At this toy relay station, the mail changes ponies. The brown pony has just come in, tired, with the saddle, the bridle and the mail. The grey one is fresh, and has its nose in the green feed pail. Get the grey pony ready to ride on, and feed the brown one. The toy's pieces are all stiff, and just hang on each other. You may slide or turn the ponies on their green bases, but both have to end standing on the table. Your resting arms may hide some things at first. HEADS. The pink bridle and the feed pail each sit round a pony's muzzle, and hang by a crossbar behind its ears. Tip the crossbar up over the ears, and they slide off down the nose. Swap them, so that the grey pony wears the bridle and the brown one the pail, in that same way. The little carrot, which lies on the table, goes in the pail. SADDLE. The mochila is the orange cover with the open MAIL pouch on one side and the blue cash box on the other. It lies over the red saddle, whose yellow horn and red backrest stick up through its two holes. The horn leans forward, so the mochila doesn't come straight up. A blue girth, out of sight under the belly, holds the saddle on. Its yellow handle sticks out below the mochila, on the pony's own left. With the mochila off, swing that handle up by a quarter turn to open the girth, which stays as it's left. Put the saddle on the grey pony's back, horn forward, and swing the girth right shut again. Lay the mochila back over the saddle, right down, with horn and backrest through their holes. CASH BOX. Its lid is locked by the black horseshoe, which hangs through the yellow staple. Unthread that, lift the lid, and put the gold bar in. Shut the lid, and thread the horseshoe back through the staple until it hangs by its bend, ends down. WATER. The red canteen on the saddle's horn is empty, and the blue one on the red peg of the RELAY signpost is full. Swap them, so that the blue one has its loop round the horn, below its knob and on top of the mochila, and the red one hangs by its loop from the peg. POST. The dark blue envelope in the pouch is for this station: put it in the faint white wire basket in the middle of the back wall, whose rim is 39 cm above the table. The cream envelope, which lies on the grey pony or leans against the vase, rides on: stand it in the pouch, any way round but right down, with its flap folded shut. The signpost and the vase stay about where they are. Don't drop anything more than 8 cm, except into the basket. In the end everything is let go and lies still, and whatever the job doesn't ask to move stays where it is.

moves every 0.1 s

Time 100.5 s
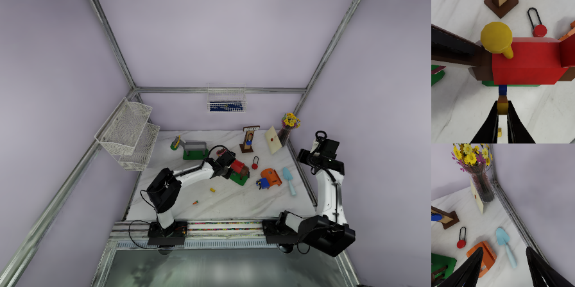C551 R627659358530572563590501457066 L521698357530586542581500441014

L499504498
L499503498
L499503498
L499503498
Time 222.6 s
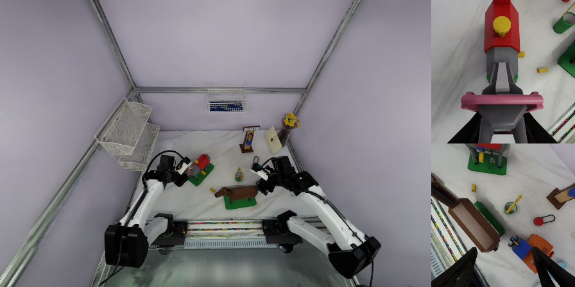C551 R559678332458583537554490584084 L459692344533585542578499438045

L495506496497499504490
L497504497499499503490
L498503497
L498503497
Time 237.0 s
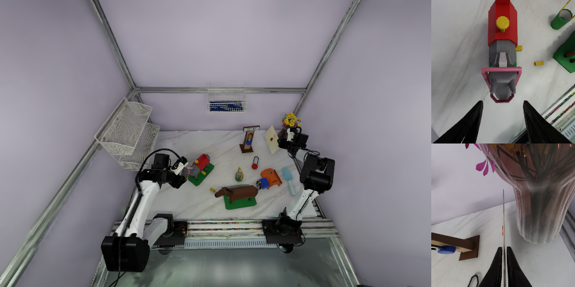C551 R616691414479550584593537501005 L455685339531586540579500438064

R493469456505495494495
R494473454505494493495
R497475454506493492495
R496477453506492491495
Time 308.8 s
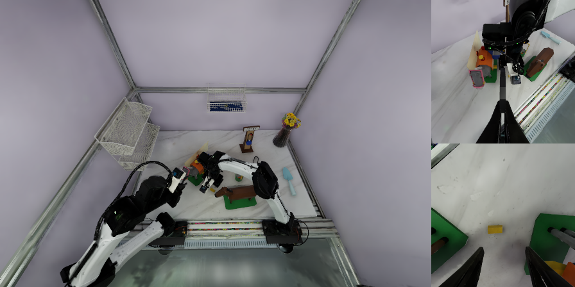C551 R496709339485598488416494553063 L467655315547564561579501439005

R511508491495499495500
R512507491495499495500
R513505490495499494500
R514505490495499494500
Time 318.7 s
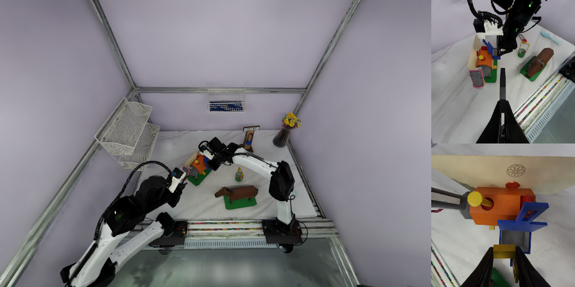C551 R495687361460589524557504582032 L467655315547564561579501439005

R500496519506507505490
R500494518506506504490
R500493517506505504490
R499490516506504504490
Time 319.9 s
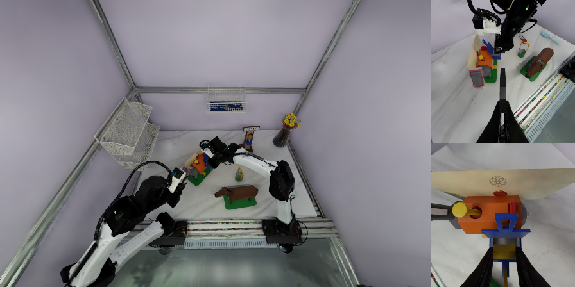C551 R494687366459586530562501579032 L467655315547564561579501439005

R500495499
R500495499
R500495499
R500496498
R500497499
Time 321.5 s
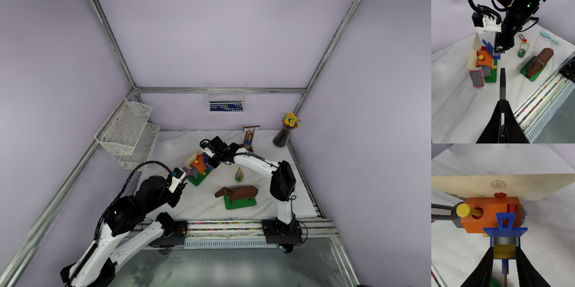C551 R495685366459586531562501579032 L467655315547564561579501439005

R501509502496500496490
R500513502497500496490
R502517501497500496490
R501517501497500496490
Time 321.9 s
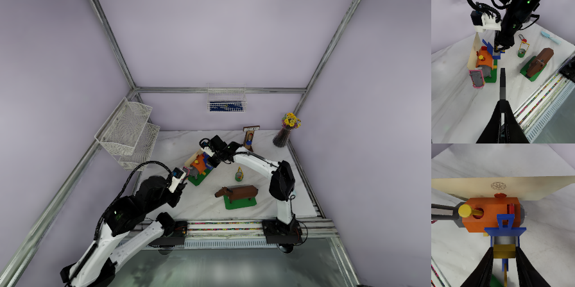C551 R495685366459586530562501579032 L467655315547564561579501439005

R501515501497500497490
R501515501498500497490
R500514502498500497490
R501515502498500497490
R500513501498500497490
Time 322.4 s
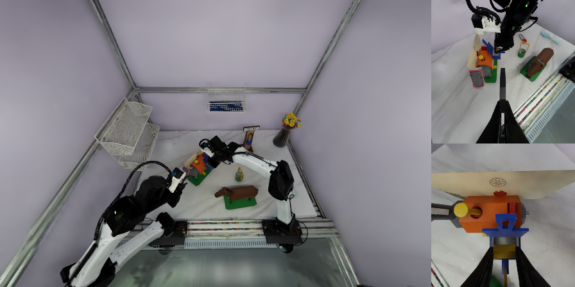C551 R495687366461587529562502579032 L467655315547564561579501439005

R501508501
hold
R500497501
R500496501
R499496501
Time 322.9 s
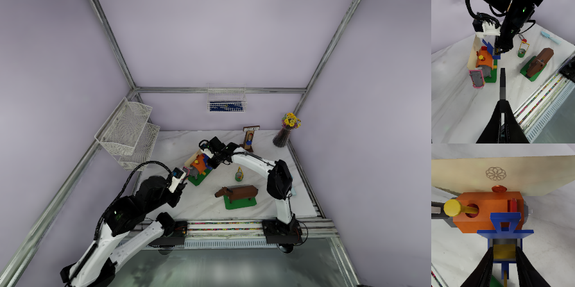C551 R495689366462588528562502579032 L467655315547564561579501439005

R499496501
R499497501
hold
hold
R500499500500500500514
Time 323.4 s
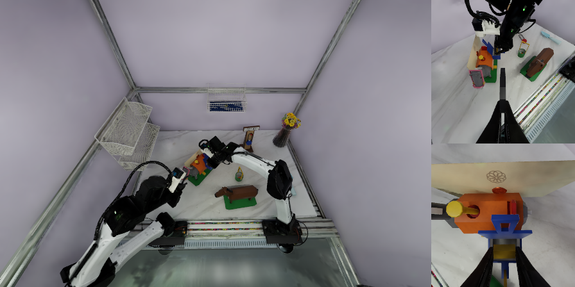C551 R495689366462588528562502579032 L467655315547564561579501439005

R500499500500500500509
R500499500500500500508
hold
hold
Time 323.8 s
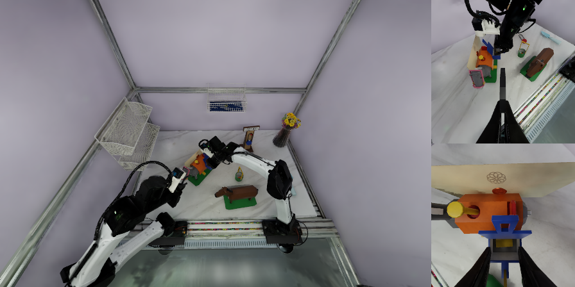C551 R495689366462588528562502579041 L467655315547564561579501439005

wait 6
R503494498
R506487496
R510472492500500501500
R514458488501500503500
R509455492499507506500
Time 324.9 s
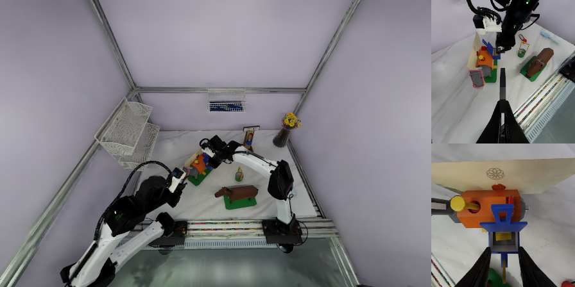C551 R497685365463589527562502578041 L467655315547564561579501439005

R504458497496513507500
R498467503493519509500
R498479503489522509500
R499492502486524508508
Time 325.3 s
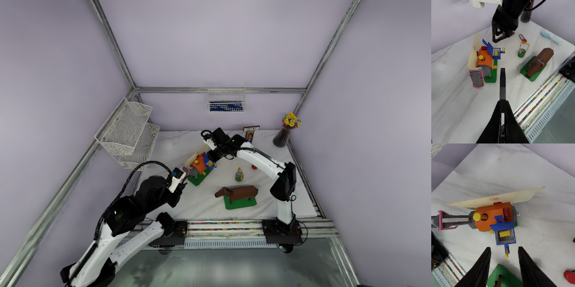C551 R496670366458585532573511567042 L467655315547564561579501439005

R499500501484525508508
R499503501484526508505
R498501500485526509500
R497498501486526511500
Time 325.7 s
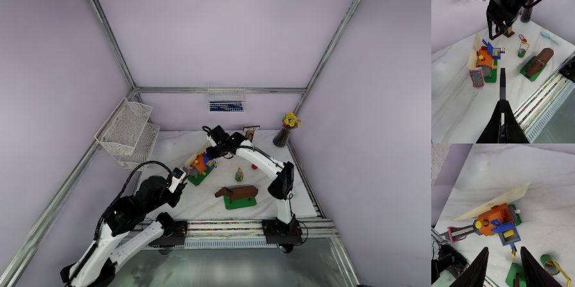C551 R496669367458585531585525546048 L467655315547564561579501439005

R497498502486526512500
R498497502487526512500
R498495502488526512500
R497495501488526512500
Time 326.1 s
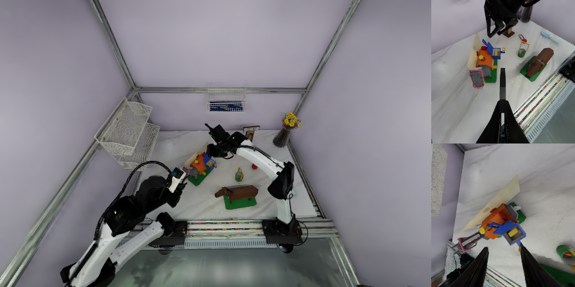C551 R496668368458585531590537520048 L467655315547564561579501439005

R496496500488526513500
R494496500489526513500
R492496499489525513500
R491499500489525513500
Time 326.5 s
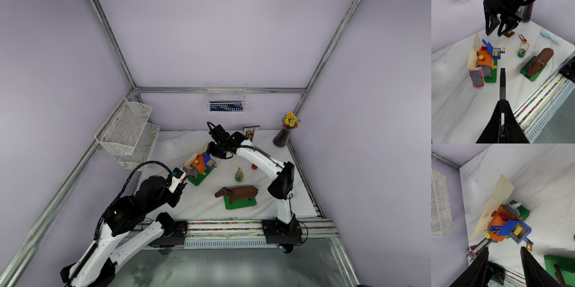C551 R495668368457584532588548493048 L467655315547564561579501439005

R491503501488526512500
R489502502489526513500
R487502503489524512500
R488503502493518509500
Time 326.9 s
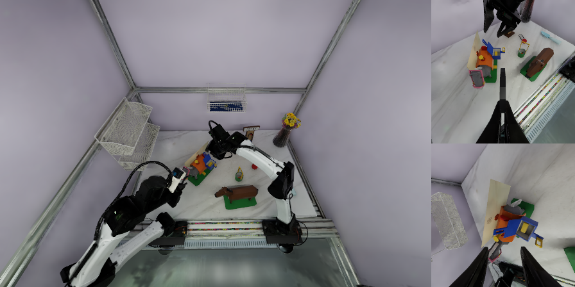C551 R494667369455583533577555468048 L467655315547564561579501439005

R488506503494515507500
R488507504495513506500
R488509506495513505500
R488509507495512505500
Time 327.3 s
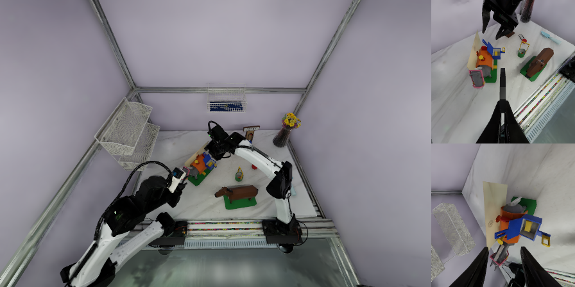C551 R493669370455583533569556454048 L467655315547564561579501439005

R489507506497510504500
R491504503499507503500
R493502502500504502500
R493501501
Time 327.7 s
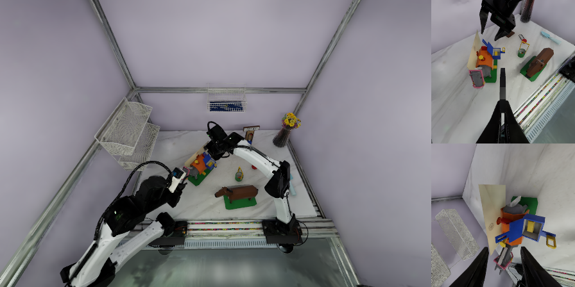C551 R492670371455583534565556448048 L467655315547564561579501439005

R493501501
R493502501
R494502501
R496502500
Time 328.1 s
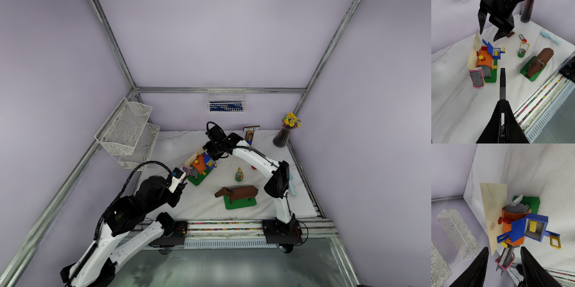C551 R490670371455582534564557448048 L467655315547564561579501439005

hold
hold
hold
hold
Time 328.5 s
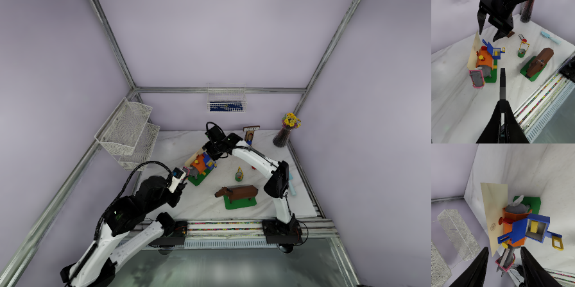C551 R490670371455582535564557448048 L467655315547564561579501439005

hold
R498511501500500499500
R495521503499501498500
R492527505
R491531505498501498500
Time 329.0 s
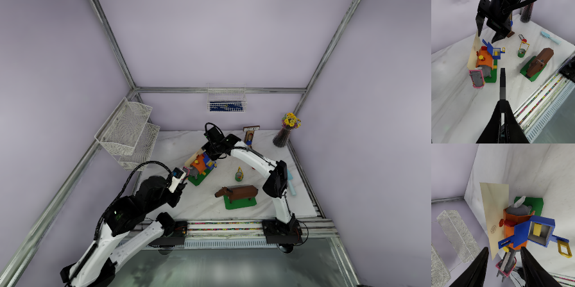C551 R488673373455582536563557448048 L467655315547564561579501439005

R496524503499500498500
R500514500500500500500
R502508499
R503506498
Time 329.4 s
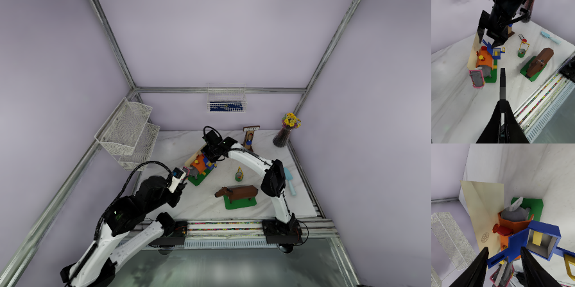C551 R487680373457583535564556447048 L467655315547564561579501439005

R507498496
R512492494
R518487490
R521482489
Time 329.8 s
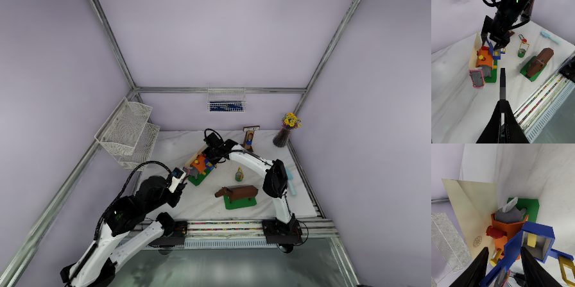C551 R489683371457584534565555447049 L467655315547564561579501439005

R523480487
R523481486502500502500
R522483486
R520485488
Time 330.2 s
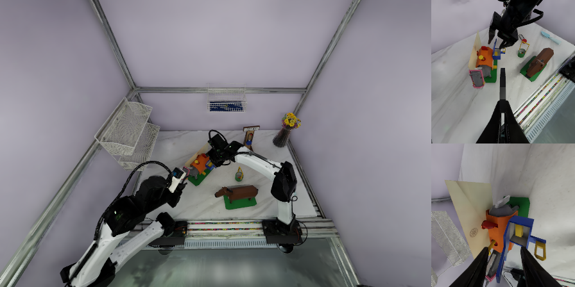C551 R495680366457584534565555447049 L467655315547564561579501439005

R514484493503500504500
R509483497504500505500
R508483498508500510500
R509483498511500514500
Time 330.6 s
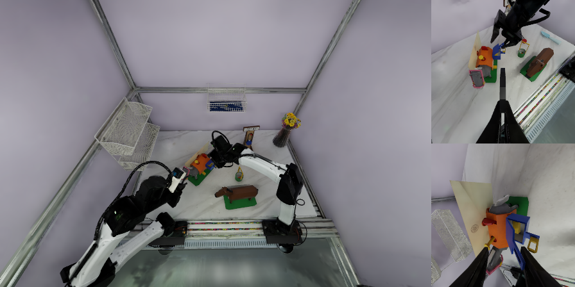C551 R497679364454581537563559449049 L467655315547564561579501439005

R512483496514500519500
R509477499518500523500
R506475501520500526500
R504475501521499527500
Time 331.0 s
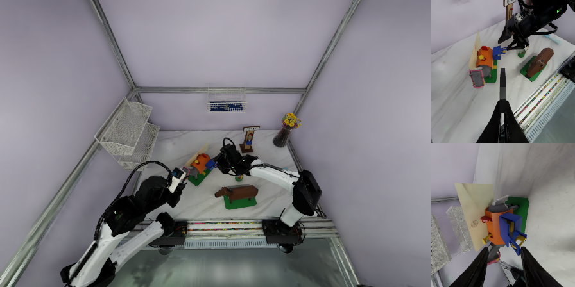C551 R502681360443568546553573457049 L467655315547564561579501439005

R501473502520499526500
R501471503519499525500
R502469502515499520500
R504470500511499515500
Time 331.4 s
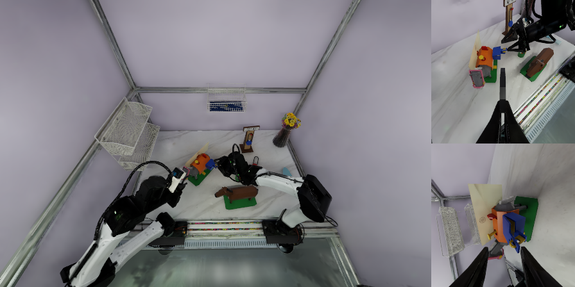C551 R504680359434552554540586467049 L467655315547564561579501439005

R505472499508499511500
R507477497506499508500
R509485496504499505500
R505489496502499504500
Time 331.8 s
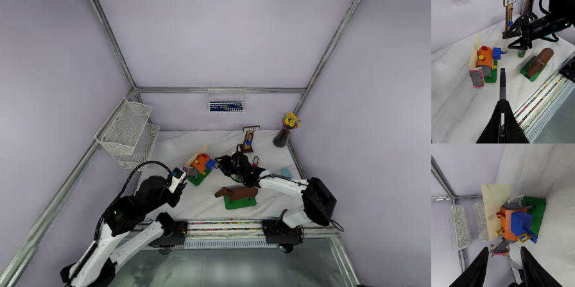C551 R505676359431545556535589471049 L467655315547564561579501439005

R501490498502499503500
R500491499502499503500
R500491499502499503500
R501491500502499503500
R501491500502499503500
R501491500502499503500
R501491500502499503500
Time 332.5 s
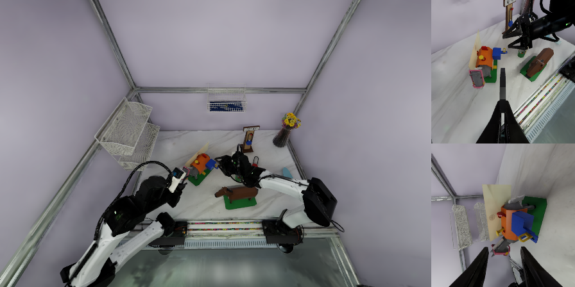C551 R505675359430545556534590472049 L467655315547564561579501439005

R501492499
R501494498
R502496499
R502499499
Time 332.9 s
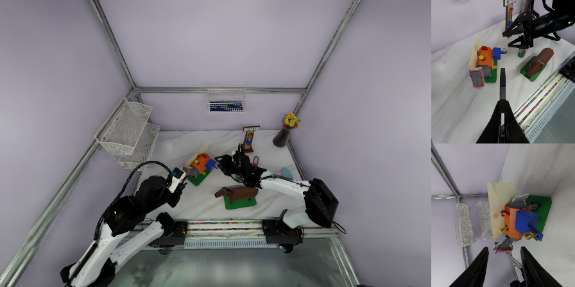C551 R504673358429542556532591473049 L467655315547564561579501439005

R502502500
R501503500
R501502500
hold
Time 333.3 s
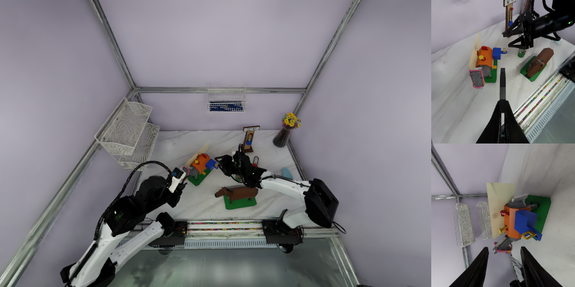C551 R505673358429542556532591473049 L467655315547564561579501439005

hold
R508496495 L507507510504500498496
R516492489 L515515520508500496496
R522492487501499497500 L522522527511500495496
R523494487502497494500 L527519531513501494496
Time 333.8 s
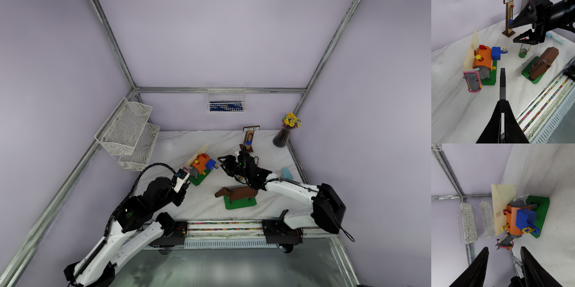C551 R509669356428539557531592476049 L471663319548562562579501438005

R522502488501496491500 L530512533516500492496
R518510491502494487500 L530510533516500492496
R515513494504492486500 L529511532516500492496
R513512497505490485500 L528512531515499492496
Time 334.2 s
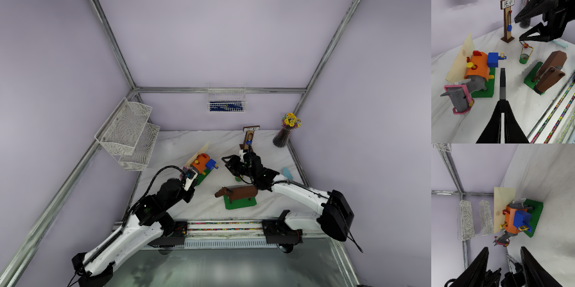C551 R515667355429542557539590482049 L479673327551554567578504438005

R510510497504491488500 L523506525513499494496
R509509497505490487500 L522508524512500494496
R509508498507489486500 L521510525512500494496
R509507500507489486500 L520516523511500494496
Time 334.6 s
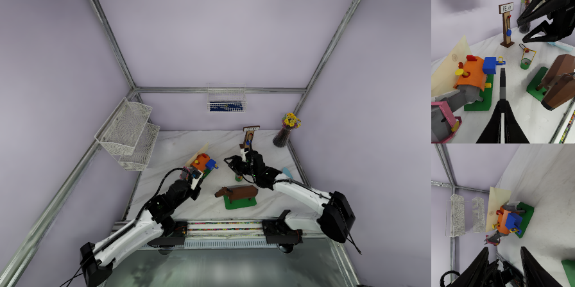C551 R519671355430547554550586490049 L485681332553547570578505437005

R510508502509488485500 L518521524510500494496
R509509503509487484500 L516519527511500493496
R506507503508488486500 L513509524511500492496
R506507504509487485500 L514506525511501492496
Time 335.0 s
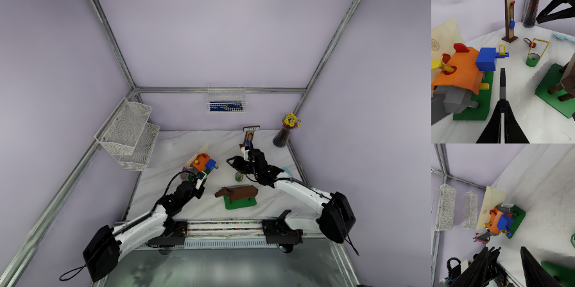C551 R523673357432551552561579503049 L488694339552546572579506439005

R507509505510485483500 L516504526512502491496
R510512507511484480500 L519499529511502491496
R511513507511483479500 L522495529510502492496
R510514506511483479500 L522485525511502492496
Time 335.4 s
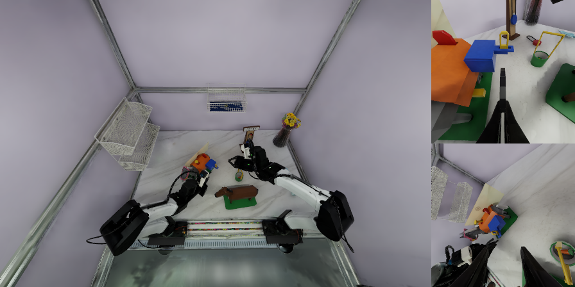C551 R527675360434557550572566520049 L492702345553545572579506439005

R510515506512482479500 L522477524512502491496
R511516506512482479500 L517476518510501493496
R511515507512483479500 L511480512508501495496
R511514507512483479500 L507484507506501496496
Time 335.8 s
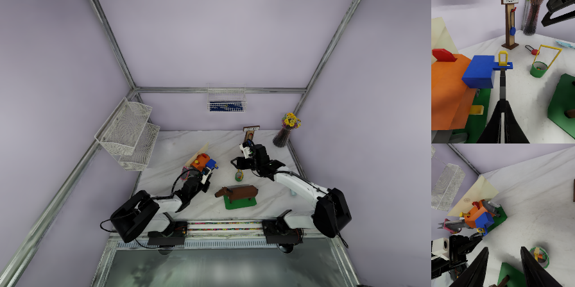C551 R531679362439562548579548539049 L495699350555537574579505439005

R511513508512483479500 L505489505504501498496
R512514509512483478500 L504492504503501498496
R512514510511483478500 L504494504
R513515509511484478500 L503495503
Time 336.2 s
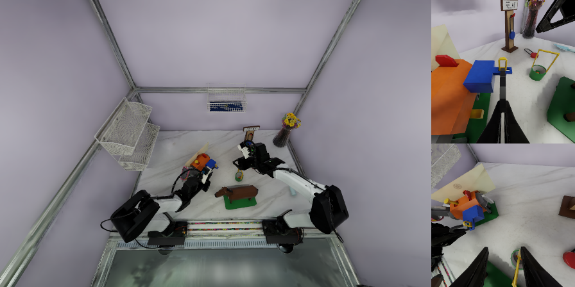C551 R535682365443567548579527556049 L496697350556535575579505438005

R513515510512484478500 L502497502
R518508509511488480500 L501498501
R522500510510492482500
R517497507506496488500
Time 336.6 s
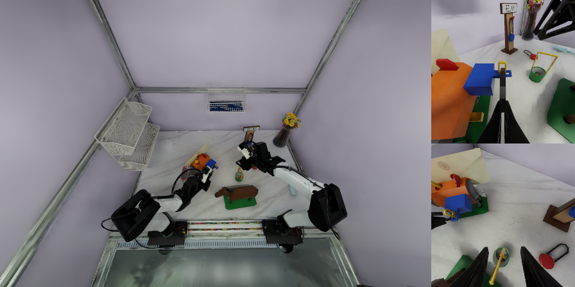C551 R540684368450571550575506566049 L497696351557533575578505438005

R516492505503501492500
R515489502500504496500
R516486501500506497500
R515486502499506498500
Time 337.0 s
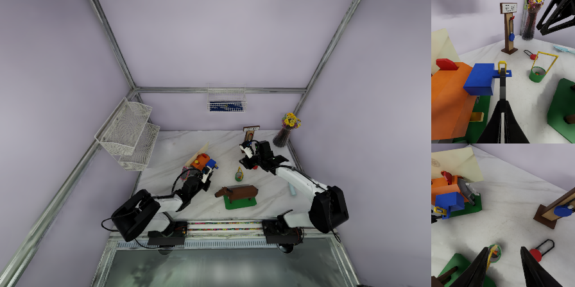C551 R545681369455571554577501564049 L497696351557533575578505438005

R512489500498505499500
R510492500498505499500
R509493499498505499500
R509492500498505500500
